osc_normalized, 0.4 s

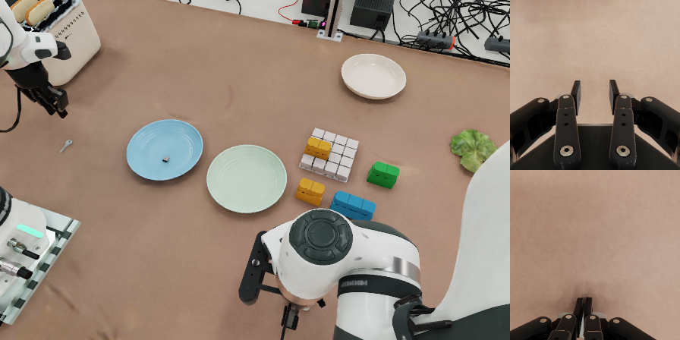R 62 -102 13, 0 0 -100, 100 1 0, 7. L 326 633 58, 0 0 -100, -3 -100 0, 35. Camera -98 -70 719, 52 17 -84, 31 -95 0

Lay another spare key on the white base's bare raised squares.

[0.316, -0.015, 0.178, 0.003, 0.002, -0.021, 1.00, 0.000, 0.000, 0.000, 0.000, 0.000, 0.000, 0.23]
